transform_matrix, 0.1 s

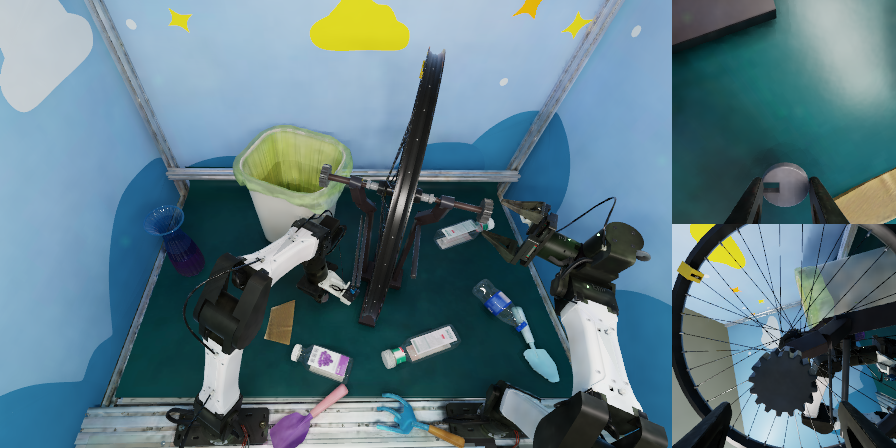R 303 -268 365, 59 81 0, -23 17 -96, 75. L 294 84 54, -13 -15 -98, -84 55 3, 31. Camera -101 86 870, 61 -4 -79, -3 -100 3
right matrix: 0.774 -0.231 0.589 0.303 -0.563 0.174 0.808 -0.268 -0.289 -0.957 0.005 0.365; gripper: 0.075
left matrix: -0.532 -0.837 -0.131 0.294 -0.824 0.547 -0.148 0.084 0.195 0.029 -0.980 0.054; gripper: 0.031

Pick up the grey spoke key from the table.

right matrix: 0.773 -0.230 0.591 0.303 -0.564 0.175 0.807 -0.268 -0.289 -0.957 0.005 0.365; gripper: 0.076
left matrix: -0.535 -0.837 -0.115 0.295 -0.821 0.547 -0.164 0.085 0.200 0.007 -0.980 0.072; gripper: 0.026
